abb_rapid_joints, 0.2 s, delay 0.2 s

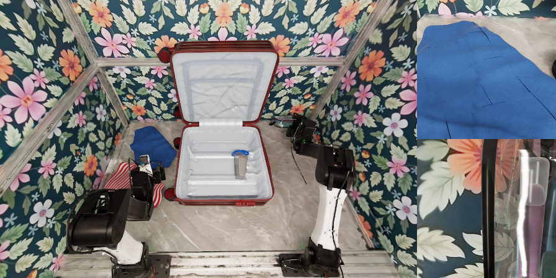R joints -11 140 94 34 -3 89, 660 -421 98, 97 -13 -22, -21 3 -98, 83. L joints 1 94 16 64 -8 0, 381 333 88, 95 16 -27, 15 -99 -4, 94. Camera -47 62 805, 63 0 -77, -1 -100 0
T_ROB_R: MoveAbsJ [-10.5,139.6,93.5,34.2,-3.0,89.0], vmax, fine, tool0;
T_ROB_R: g_MoveTo 82.8;
T_ROB_L: MoveAbsJ [1.2,94.5,16.1,64.0,-8.5,0.1], vmax, fine, tool0;
T_ROB_L: g_MoveTo 94.4;

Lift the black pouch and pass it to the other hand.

T_ROB_R: MoveAbsJ [-10.3,140.7,102.1,15.9,-2.6,88.6], vmax, fine, tool0;
T_ROB_R: g_MoveTo 63.9;
